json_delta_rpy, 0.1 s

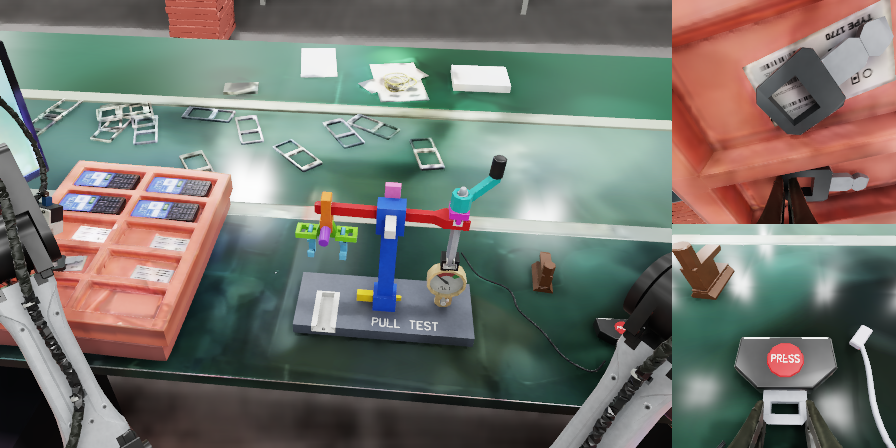R 332 -432 12, 86 6 -50, 7 -100 -1, 30. L 309 499 77, 1 -2 -100, -27 -96 2, 5. Camera -262 -45 730, 76 8 -64, 10 -99 0

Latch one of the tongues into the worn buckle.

{"right": {"grip": 0.00}, "left": {"position": {"x": 0.0, "y": -0.3, "z": -0.3}, "rotation": {"roll": -0.1, "pitch": 0.0, "yaw": 0.0}, "grip": 0.00}}
